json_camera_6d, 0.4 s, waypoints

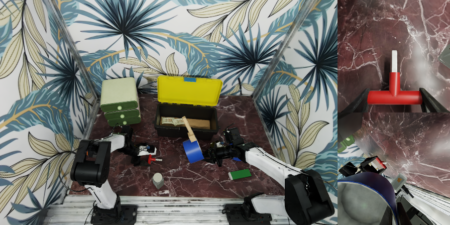R 160 221 820, -84 31 46, 41 90 16, 5. L -108 251 905, 67 51 54, -9 78 -62, 67. Camera 904, 1 -61 -79
{"right": {"position": [0.160, 0.221, 0.820], "rotation": [0.361, -0.319, 0.876, 0.413, 0.897, 0.157], "gripper": 0.005}, "left": {"position": [-0.108, 0.251, 0.905], "rotation": [0.734, -0.365, -0.573, -0.092, 0.782, -0.617], "gripper": 0.067}}

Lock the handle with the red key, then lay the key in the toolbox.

{"right": {"position": [0.160, 0.221, 0.820], "rotation": [0.361, -0.319, 0.877, 0.413, 0.897, 0.156], "gripper": 0.000}, "left": {"position": [-0.108, 0.240, 0.899], "rotation": [0.730, -0.362, -0.580, -0.089, 0.791, -0.605], "gripper": 0.027}}
